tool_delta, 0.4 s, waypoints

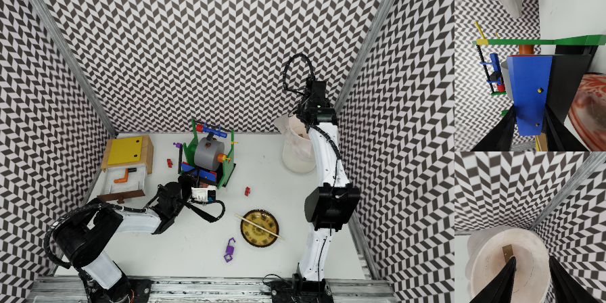R 332 549 654, 44 50 74, 87 -43 -23, 50. L -128 741 491, 37 17 91, -7 98 -16, 42. Camera 887, -1 78 63, 100 1 0

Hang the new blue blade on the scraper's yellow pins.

R500500500500500500501 L498501489500500500497
